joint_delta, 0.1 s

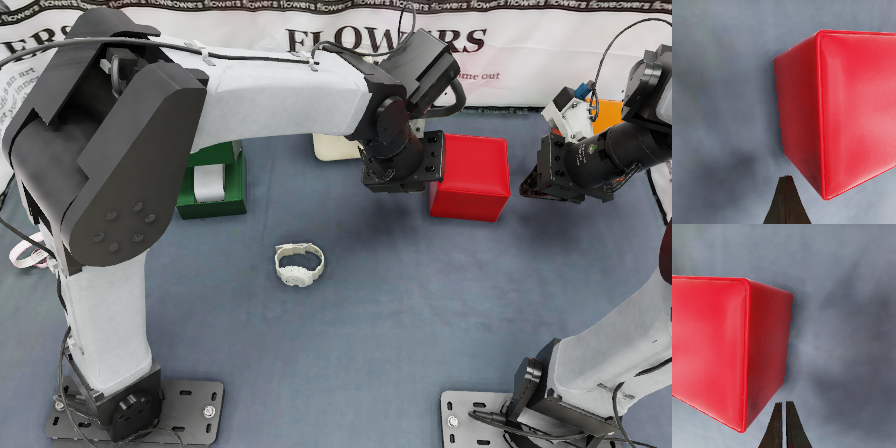R joints -21 94 58 -49 -27 -18, 297 -261 67, 23 39 -89, 3 -92 -39, 5. L joints -45 111 78 -32 9 -40, 299 -113 66, 17 -41 -90, -16 -91 38, 1. Camera -84 -15 607, 50 3 -86, 4 -100 -1

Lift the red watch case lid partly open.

R500500500500500500499 L499501507497500499501
